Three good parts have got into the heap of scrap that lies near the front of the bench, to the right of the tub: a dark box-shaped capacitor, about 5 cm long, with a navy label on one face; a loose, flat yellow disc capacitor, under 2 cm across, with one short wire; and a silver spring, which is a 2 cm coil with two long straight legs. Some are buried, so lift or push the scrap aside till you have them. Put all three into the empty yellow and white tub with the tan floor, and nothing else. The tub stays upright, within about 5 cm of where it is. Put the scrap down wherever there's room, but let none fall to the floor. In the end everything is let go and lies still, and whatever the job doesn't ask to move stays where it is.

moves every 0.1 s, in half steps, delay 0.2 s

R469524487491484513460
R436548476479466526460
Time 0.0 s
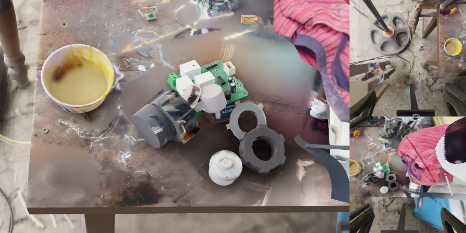C564 R563604322497587548600501504093 L427605315500589546600498503093

R421582482473446528467
R418600492474432524488
R419612506476420518493
R422612517480414516500
R425608525487412515500
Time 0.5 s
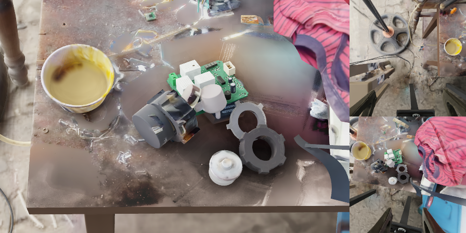C564 R555617320479592533596513525043 L427605315500589546600498503093

R427606525489412515500
R427606529489410515500
R429606531490410517500
R434600544496414516500
R438588558507420515500
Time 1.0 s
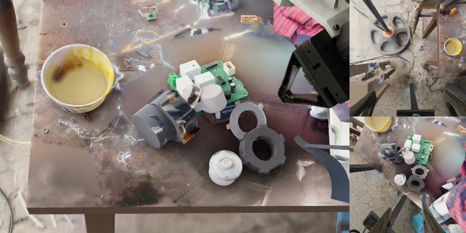C564 R543641325463593503570526566043 L427605315500589546600498503093

R448558563517436514500
R454538556519450514500
R469514531513468513500
R479500512507480511500
R484494498501490510500
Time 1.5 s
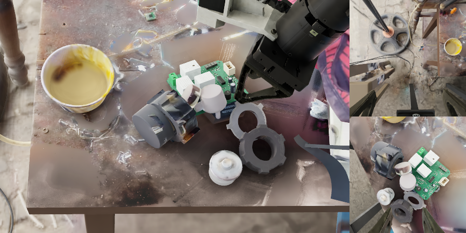C564 R534659336461592490537526589043 L427605315500589546600498503093

R485492493497494508500
R485492491495496508500
R485492489493496507500
R487492489493496507500
R491496489493498505500
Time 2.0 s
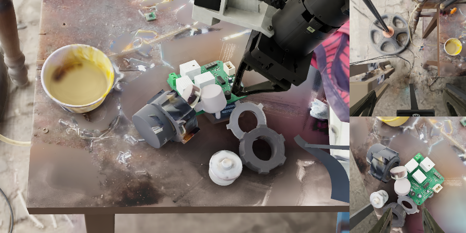C564 R533659338460591491531522592043 L427605315500589546600498503093

R495500489494500503500
R497502492
R498502496
hold
hold
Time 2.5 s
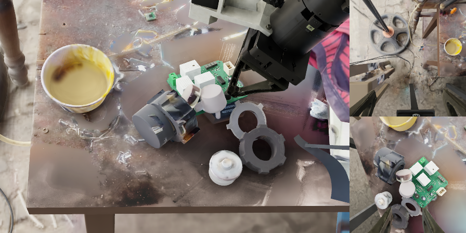C564 R532658337457590489529525592043 L427605315500589546600498503093

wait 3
R492518499
R484534496
R478546494
R476552496
R482544502
R485538507
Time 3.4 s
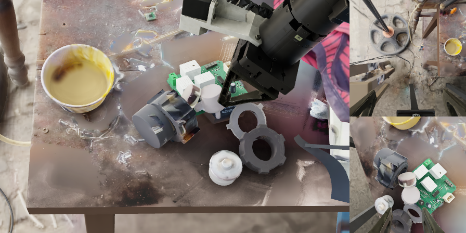C564 R529662335458590487529527592043 L427605315500589546600498503093

R493526507
R495516506
R500510504
R500508500
R500508498
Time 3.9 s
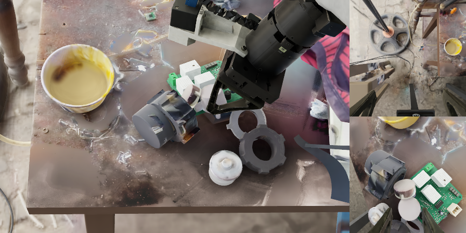C564 R527667336458590488529526592043 L427605315500589546600498503093

R500508498
R500506498500500498494
R500502502500500498494
R500500502500500498488
R500500500500500498488
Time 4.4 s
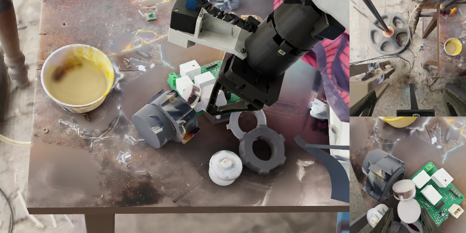C564 R527668335458590488530526592039 L427605315500589546600498503093

R502500500500500498488
R502500500500500498488
R502500500500500500494
R502500500500500500494
R502500500500500500494
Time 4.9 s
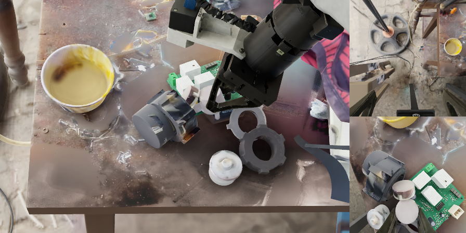C564 R527668335458590488530526592029 L427605315500589546600498503093

R502500500500500500504
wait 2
R506492501
R510482499
R530472501502498484500
R548464503503496470500
R562460544511488453500
R569460579516482439500
R562476608518476435500
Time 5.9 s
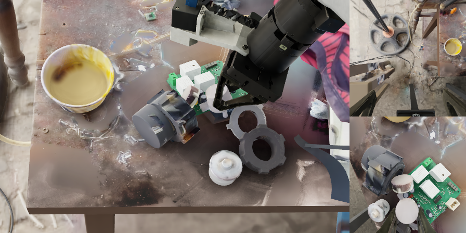C564 R530666336465593488531524592029 L427605315500589546600498503093

R552500607512474437500
R535524580503474448500
R522532560500476462500
R517536530496484476500
R513538513498488484500
